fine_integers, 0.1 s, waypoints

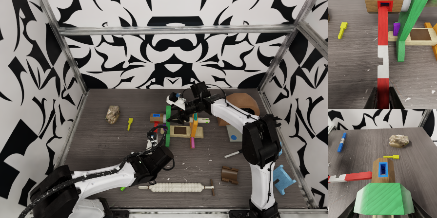R 418 33 172, 5 86 -50, 100 -6 0, 64. L 255 106 107, 75 -4 -66, -5 -100 0, 15. Camera -126 59 882, 63 0 -78, 0 -100 0
41804,3303,17182,-16392,-15479,-9427,6384,25538,10576,10657,28443,-752,12867,1542

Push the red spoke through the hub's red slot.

41658,3432,17234,-16231,-15597,-9442,4998,27050,10234,11249,28357,-667,12858,0
